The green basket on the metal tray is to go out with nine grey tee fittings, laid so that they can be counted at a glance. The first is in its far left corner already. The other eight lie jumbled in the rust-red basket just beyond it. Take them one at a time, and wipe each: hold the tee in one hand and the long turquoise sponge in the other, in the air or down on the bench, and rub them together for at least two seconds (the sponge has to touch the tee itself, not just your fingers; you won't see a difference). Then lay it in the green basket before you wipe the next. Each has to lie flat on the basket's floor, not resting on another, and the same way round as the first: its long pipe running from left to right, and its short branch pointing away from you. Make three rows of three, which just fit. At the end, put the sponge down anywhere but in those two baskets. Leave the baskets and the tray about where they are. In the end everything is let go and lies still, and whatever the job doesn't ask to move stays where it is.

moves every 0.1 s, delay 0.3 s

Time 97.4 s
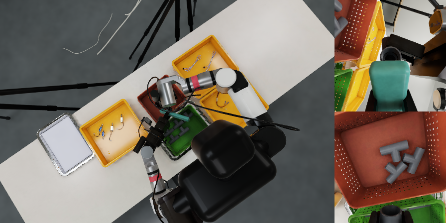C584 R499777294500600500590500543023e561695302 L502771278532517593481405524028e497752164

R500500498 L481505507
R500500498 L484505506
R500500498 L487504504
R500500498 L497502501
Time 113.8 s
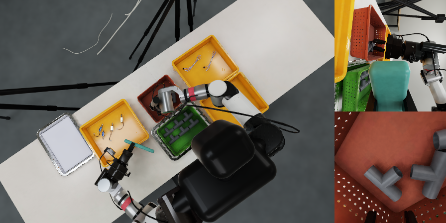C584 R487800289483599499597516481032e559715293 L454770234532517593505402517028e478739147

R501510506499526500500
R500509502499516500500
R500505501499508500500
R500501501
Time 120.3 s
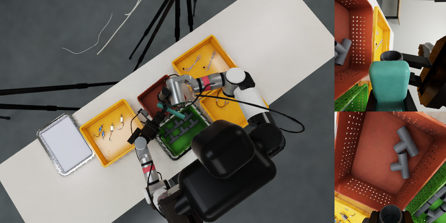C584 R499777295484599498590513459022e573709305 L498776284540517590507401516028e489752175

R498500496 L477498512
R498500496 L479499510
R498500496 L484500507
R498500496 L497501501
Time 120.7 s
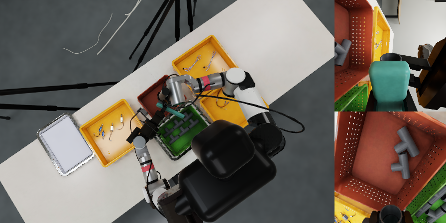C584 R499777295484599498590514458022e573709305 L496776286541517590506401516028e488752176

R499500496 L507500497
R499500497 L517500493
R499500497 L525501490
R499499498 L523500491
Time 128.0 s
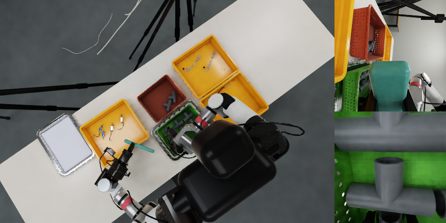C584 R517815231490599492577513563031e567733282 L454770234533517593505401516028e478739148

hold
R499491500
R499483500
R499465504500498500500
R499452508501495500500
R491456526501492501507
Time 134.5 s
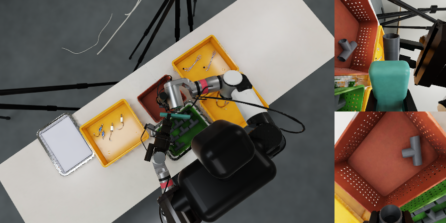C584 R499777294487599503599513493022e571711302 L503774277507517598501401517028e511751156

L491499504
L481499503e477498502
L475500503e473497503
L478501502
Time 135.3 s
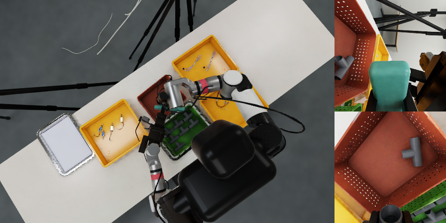C584 R499777294487599503599513493022e571711302 L494775285507517598501401517028e497752164

L527500498
L524499499
L519498499e500499496
L506498500e492498498
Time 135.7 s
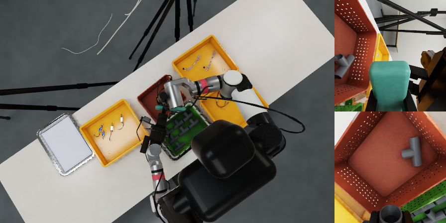C584 R499777294487599503599513493022e571711302 L497776285507517598502401517028e498752163

L496498501
L482498502
L474499502
L477500502
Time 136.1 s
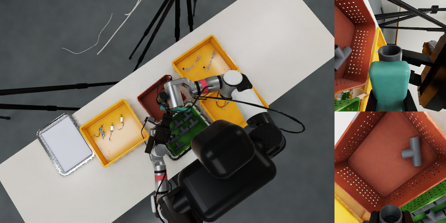C584 R499777294487599503599513493022e571711302 L502775284507517598501401517028e498752162

L484501502
L498501501
L507501499
L519500498
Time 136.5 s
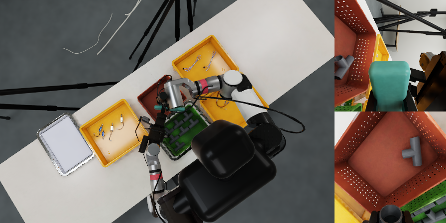C584 R499777294487599503599513493022e571711302 L494775285507517598501401517028e494752163

L528500498
L525499499
L519498499
L506497500
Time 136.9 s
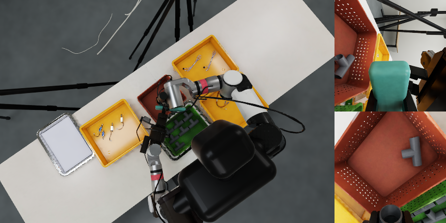C584 R499777294487599503599513493022e571711302 L497776284507517598502401517028e495752163

L495497501
L482498502
L474499503
L477500503
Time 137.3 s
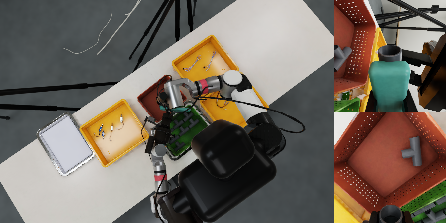C584 R499777294487599503599513493022e571711302 L502775284507517598501401517028e498752162

L483501502
L491500501
L496499501
hold
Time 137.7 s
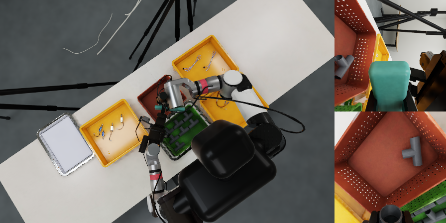C584 R499777294487599503599513493022e571711302 L494775285508517598501401517028e494752163

hold
L499498492
L499497484500501500490
R505503495501499500490 L496495465499503500490
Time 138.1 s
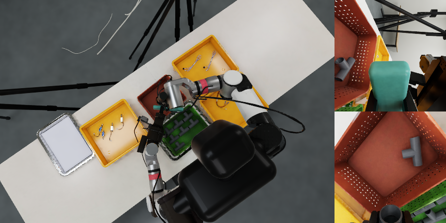C584 R499777294487599503599513493022e571711302 L493775285507517598501401517028e493751163

R509506490501497500490 L494493451499505500490
R519512478501491499490 L483495447498506500490
R525517469501487499490 L474495448498507500490
R529521462501483499490 L463496453499507501490
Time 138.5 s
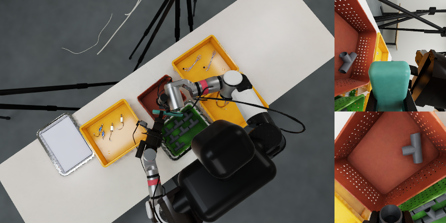C584 R499777291486599502599514495022e572712302 L492773275510517598502401516028e492749156

R530521461501481500490 L458498457500507500490
R530521460501480500490e518520493 L454499460500506500490
R530521460501479500490e516521491 L453500462499506500490
R531521458500479499490 L453499466500506500490
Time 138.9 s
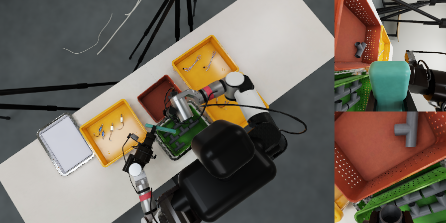C584 R509784277487599501598513516022e577717302 L480770255521517596504402517028e488741144

R530520458500480500490 L455498467501505500490e478493509
R528519459500482501490 L467499476e485496508
R528519460500484500490 L479499486500501500490
R520514471501490500490e507517487 L491499493
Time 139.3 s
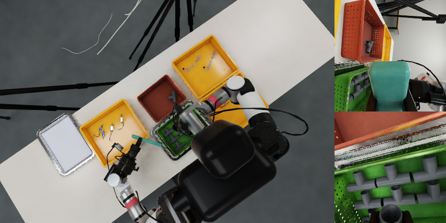C584 R522792260487599497588513546022e583724299 L462770239530517594505401516028e479737143

R513509482501494500490e507514489 L497500498
R506505493
R502502499
hold
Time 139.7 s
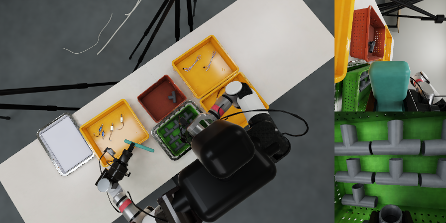C584 R531798246487599495578513562022e586730295 L454770234532517593505401516028e475735145

R500501502
R500501502
hold
hold
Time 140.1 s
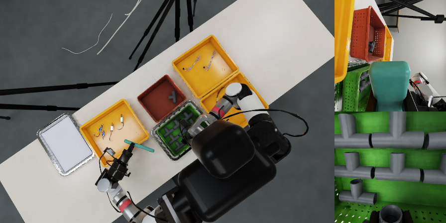C584 R532799244487599495577513563022e586731294 L454770234532517593505401516028e475735145

R500512500500500500507
R501524500
R502532499
R501536498
R501526498
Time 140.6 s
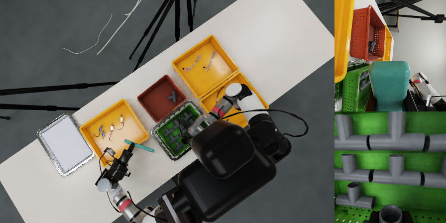C584 R532802245487599496577513563023e587732293 L454770234532517593505401516028e475735145

R501515499
R499507499e504505495
R499503499e504504496
hold
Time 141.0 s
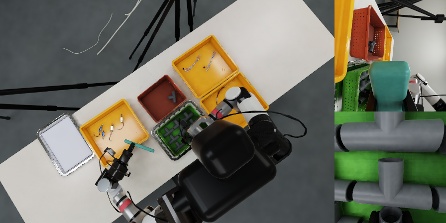C584 R533814245487599495577513563023e588735290 L454770234532517593505401516028e475735145

hold
hold
hold
R500500501500500500514
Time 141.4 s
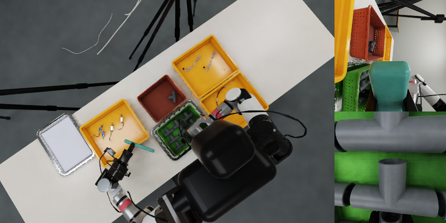C584 R532816244487599495576513563023e589737289 L454770234532517593505401516028e475735145

R500500500500500500507
hold
hold
hold
hold
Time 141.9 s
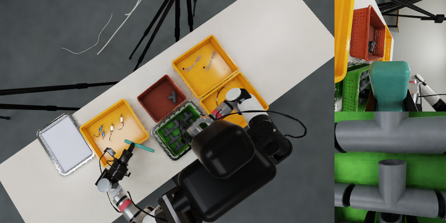C584 R532816244487599495576513563031e589737288 L454770234532517593505401516028e475735145

hold
R500492500
R500484500
R498465504501496500500
R498451507502492500500
R488455524503487500507
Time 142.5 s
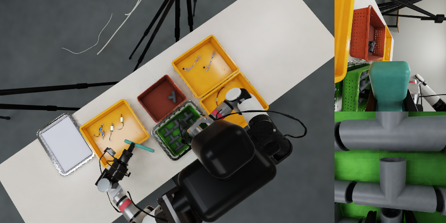C584 R533814244487599495577513563030e589736289 L454770234532517593505401516028e475735145

R482465539503483499507e492473522
R477479552505481499500e494474520
R476491555504480498500
R475496557504479498500
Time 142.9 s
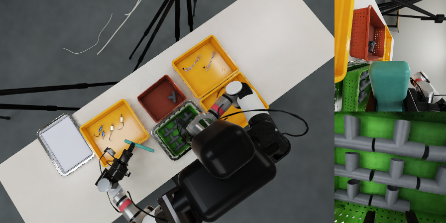C584 R530797250489599495566510575034e585728296 L454770234532517593505401516028e475735145

R475497557505479499500
R476498556504479498500
R476499556504479497500e485489501
R475501555503480498500e482494497
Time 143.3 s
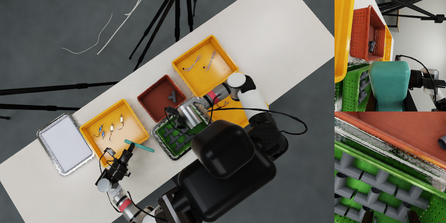C584 R520793272493600498538504592036e581718302 L454770234532517593505401516028e475735145

R476503552502481497500
R479515545502483498500
R482527535502485498500
R493528517501491498500
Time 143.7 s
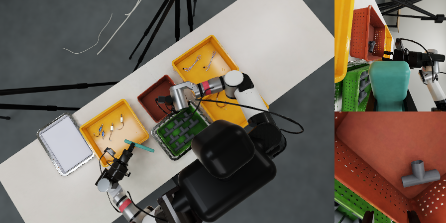C584 R511794295498600502506498600036e575714303 L454770234532517593505401516028e475735145

R497521504500495500500
R499512500
R500504500
hold
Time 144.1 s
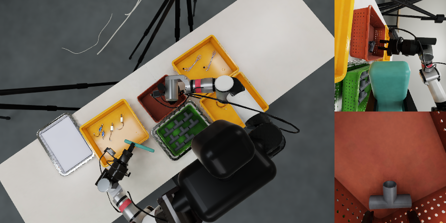C584 R505803307499600504487496599036e566715298 L454770234532517593505401516028e475735145

hold
R499508500
R499517500
R501524499
R501526500
